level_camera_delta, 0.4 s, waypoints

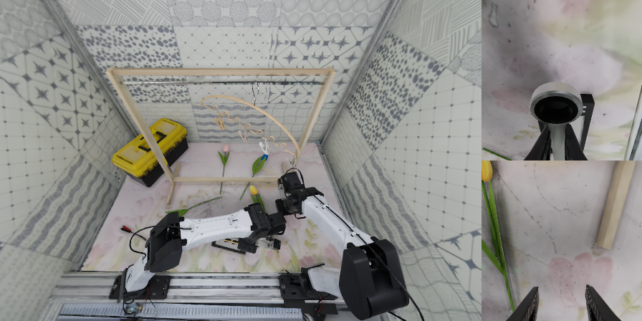R 192 724 312, -2 96 27, 98 -3 19, 47. L 22 736 185, -13 99 6, -25 3 -97, 16. Camera 794, 0 78 63, 100 0 0

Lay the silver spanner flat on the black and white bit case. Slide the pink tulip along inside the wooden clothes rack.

R501499494500492503501 L495525495498498505484
